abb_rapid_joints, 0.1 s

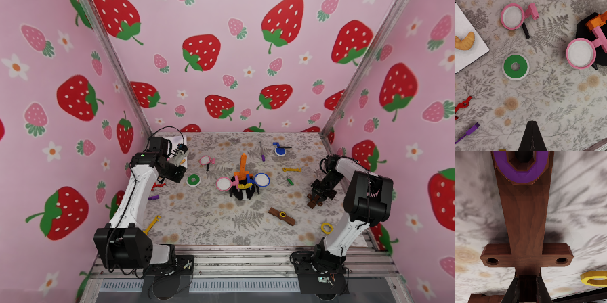R joints -16 106 71 -70 -8 28, 259 -359 44, -21 21 -95, -72 -70 0, 17. L joints 1 80 77 -65 16 23, 310 263 207, 36 -27 -89, -46 -89 9, 0. Camera -118 62 886, 63 0 -78, -1 -100 -1
T_ROB_R: MoveAbsJ [-16.1,106.3,70.9,-69.9,-8.0,27.7], vmax, fine, tool0;
T_ROB_R: g_MoveTo 17.0;
T_ROB_L: MoveAbsJ [0.6,80.0,77.3,-65.4,16.1,23.3], vmax, fine, tool0;
T_ROB_L: g_MoveTo 0.0;

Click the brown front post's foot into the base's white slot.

T_ROB_R: MoveAbsJ [-12.8,98.5,69.9,-71.3,-8.1,28.7], vmax, fine, tool0;
T_ROB_R: g_MoveTo 0.0;
T_ROB_L: MoveAbsJ [-1.3,88.2,85.7,-67.5,23.5,18.0], vmax, fine, tool0;
